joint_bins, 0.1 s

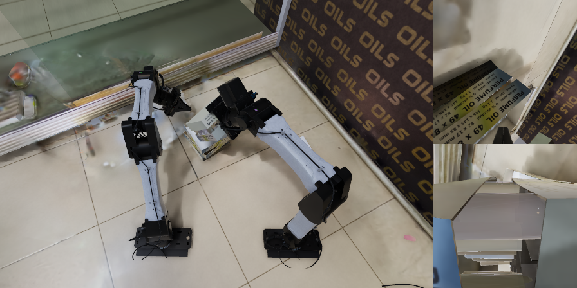R joints 38 96 99 -55 0 79, 349 38 259, 49 37 -79, -50 -62 -60, 87. L joints 7 140 132 -82 49 -25, 489 162 128, 10 -75 -65, 48 -54 69, 0. Camera -112 46 927, 48 0 -88, 1 -100 1

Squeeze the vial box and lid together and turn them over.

128 140 149 109 128 118 225 128 128 128 128 128 128 1
